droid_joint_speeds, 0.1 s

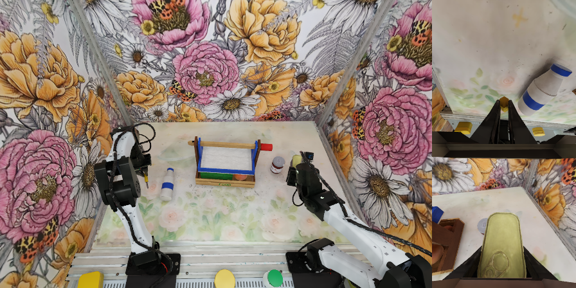R joints 19 56 34 -13 29 17, 313 -283 167, 83 -22 -51, -24 -97 3, 57. L joints 15 118 99 -79 2 -1, 349 392 87, -13 -7 -99, 28 -96 3, 13. Camera -126 71 889, 63 -1 -78, -1 -100 0

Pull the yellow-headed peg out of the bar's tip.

[-0.73, 0.71, -0.09, 0.89, -0.68, -0.37, 0.57, 0.07, 0.43, 0.11, -0.01, -0.05, -0.01, 1.00]
